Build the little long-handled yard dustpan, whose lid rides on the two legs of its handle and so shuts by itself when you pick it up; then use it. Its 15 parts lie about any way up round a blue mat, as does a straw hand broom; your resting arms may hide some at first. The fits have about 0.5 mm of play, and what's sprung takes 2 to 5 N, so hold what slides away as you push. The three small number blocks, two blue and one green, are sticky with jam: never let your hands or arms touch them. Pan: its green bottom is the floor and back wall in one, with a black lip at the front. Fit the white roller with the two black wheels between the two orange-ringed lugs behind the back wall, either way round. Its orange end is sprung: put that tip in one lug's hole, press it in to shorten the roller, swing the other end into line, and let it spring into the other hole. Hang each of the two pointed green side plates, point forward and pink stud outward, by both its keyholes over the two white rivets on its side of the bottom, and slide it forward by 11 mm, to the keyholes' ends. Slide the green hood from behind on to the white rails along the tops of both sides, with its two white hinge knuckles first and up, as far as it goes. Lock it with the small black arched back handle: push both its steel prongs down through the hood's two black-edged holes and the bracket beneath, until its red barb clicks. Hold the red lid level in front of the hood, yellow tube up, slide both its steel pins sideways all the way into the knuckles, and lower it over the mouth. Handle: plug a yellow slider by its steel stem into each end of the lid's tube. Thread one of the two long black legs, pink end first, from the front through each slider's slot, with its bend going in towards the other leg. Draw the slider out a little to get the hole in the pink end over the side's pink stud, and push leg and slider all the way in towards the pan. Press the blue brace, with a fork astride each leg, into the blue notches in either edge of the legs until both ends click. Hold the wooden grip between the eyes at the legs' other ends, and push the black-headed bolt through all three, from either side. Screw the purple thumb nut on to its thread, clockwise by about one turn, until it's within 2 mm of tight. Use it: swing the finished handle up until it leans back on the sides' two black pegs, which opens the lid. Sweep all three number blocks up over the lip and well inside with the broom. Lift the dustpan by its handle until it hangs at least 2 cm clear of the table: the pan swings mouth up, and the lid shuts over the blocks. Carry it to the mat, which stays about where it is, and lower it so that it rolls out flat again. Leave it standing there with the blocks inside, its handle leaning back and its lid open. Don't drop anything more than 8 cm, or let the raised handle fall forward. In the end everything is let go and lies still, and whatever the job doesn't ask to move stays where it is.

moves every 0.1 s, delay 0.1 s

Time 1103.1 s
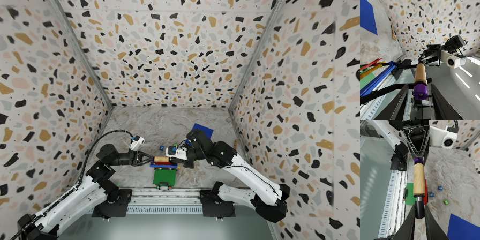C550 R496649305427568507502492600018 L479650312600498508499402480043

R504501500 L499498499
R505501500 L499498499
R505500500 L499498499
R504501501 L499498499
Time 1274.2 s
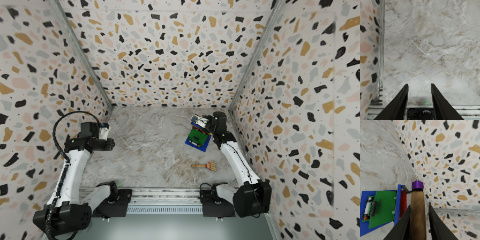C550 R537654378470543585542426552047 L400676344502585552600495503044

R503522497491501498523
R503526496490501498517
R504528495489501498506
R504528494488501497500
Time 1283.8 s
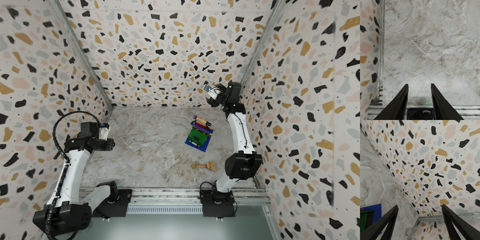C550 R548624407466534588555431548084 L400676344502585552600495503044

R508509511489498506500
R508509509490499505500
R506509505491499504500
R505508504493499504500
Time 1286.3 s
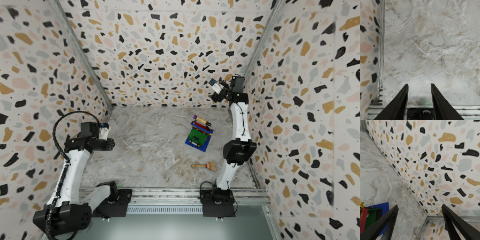C550 R553626414461544581560446559084 L400676344502585552600495503044

R501502500
R501502500
R501502500
hold
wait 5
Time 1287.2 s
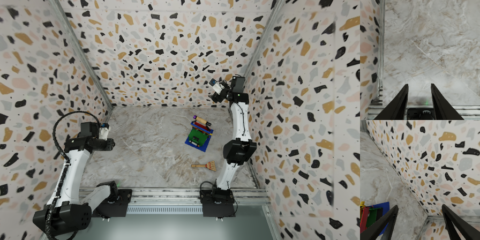C550 R553627414460544580561447559084 L400676344502585552600495503044

hold
hold
hold
hold
R500499500500500500460
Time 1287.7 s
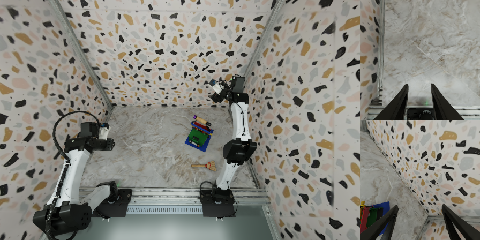C550 R554627414460545580561447559084 L400676344502585552600495503044

R500499500500500500460
R500499500500500500465
R500499500500500500485
R500499500500500500493
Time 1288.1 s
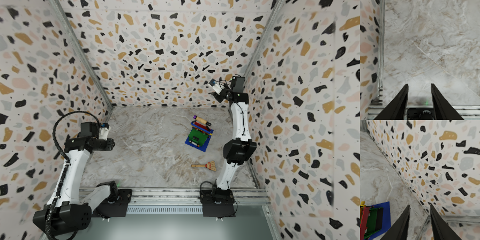C550 R554627414460545580561447560034 L400676344502585552600495503044

hold
hold
hold
hold
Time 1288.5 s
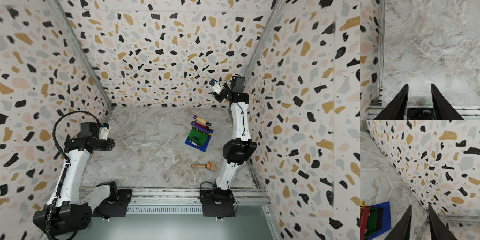C550 R553627414460545580561447560031 L400676344502585552600495503044

hold
hold
hold
hold
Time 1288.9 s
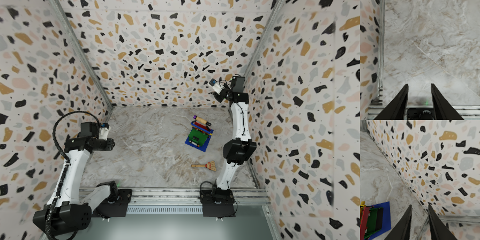C550 R554627414460545580561447560031 L400676344502585552600495503044

hold
hold
hold
hold
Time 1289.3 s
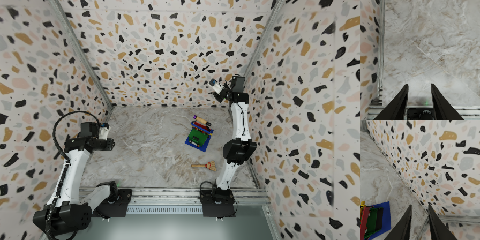C550 R554627414460545580561447560031 L400676344502585552600495503044

hold
hold
hold
hold
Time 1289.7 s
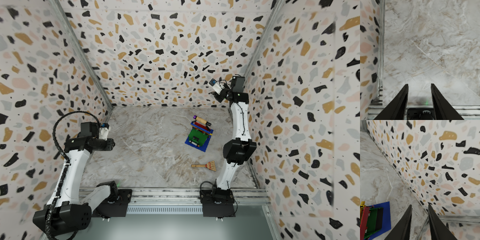C550 R554627414460545580561447560031 L400676344502585552600495503044

done
